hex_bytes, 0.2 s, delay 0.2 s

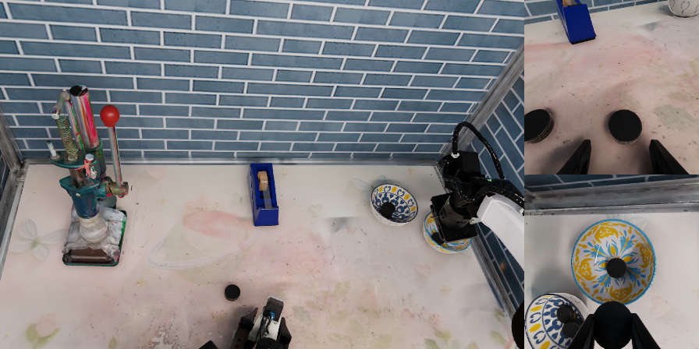R 540 775 535, 33 89 31, 21 25 -95, 33. L 140 869 331, 30 40 87, 95 0 -32, 56. Camera 888, 11 77 63, 99 -14 0

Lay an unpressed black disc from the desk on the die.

800800800800800800C9D80680283E8068057F868C
